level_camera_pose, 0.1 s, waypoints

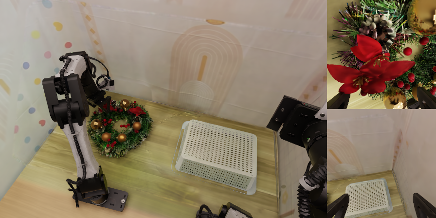R 287 311 221, 40 46 79, 89 1 -46, 94. L -287 704 538, 19 96 -19, 81 -26 -53, 93. Camera 801, 0 80 60, 100 0 0
R572578305540546579589501454094 L428676384519596481581474447093

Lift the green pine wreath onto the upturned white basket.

L428684386518597484581476447094
